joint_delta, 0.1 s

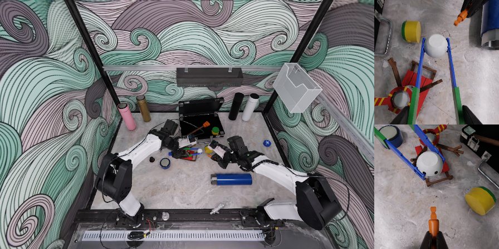R joints 29 78 42 -15 -22 -22, 273 -88 118, 36 61 -71, 85 -52 -2, 8. L joints -27 94 68 -41 29 47, 298 65 143, 10 -60 -79, -98 -18 1, 53. Camera -131 56 876, 65 0 -76, 0 -100 -1

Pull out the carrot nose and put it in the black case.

R500494497498489501492 L500500500499500500490
